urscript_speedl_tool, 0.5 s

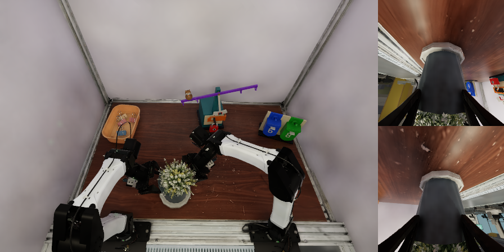R 9 784 345, -53 79 -31, 50 -1 -87, 72. L -110 779 313, 63 78 -3, 1 3 100, 74. Camera 894, 2 79 62, 100 -2 0

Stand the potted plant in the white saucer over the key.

speedl(in_tool([0.033, 0.007, -0.041, 0.03, 0.03, 0.02]), a=5) # right
rq_move(58) # right
speedl(in_tool([0.024, -0.005, -0.042, -0.09, 0.02, 0.08]), a=5) # left
rq_move(54) # left
